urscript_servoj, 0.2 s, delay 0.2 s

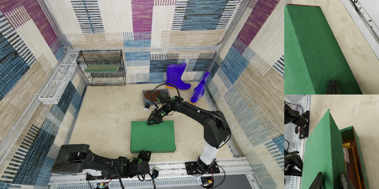R joints 33 104 80 -49 -51 -32, 254 11 148, -27 75 -60, 87 -8 -49, 27. L joints -93 73 18 11 -37 61, 85 18 53, 57 -60 -56, -38 42 -83, 0. Camera -104 67 878, 63 -2 -77, -4 -100 -1
servoj([0.5700, 1.8065, 1.3908, -0.8571, -0.8883, -0.5519]) # right
rq_move(179) # right
servoj([-1.6274, 1.2741, 0.3138, 0.1893, -0.6543, 1.0566]) # left
rq_move(255) # left

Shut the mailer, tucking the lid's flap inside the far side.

servoj([0.5280, 1.9675, 1.4620, -0.9522, -1.0107, -0.5944]) # right
rq_move(184) # right
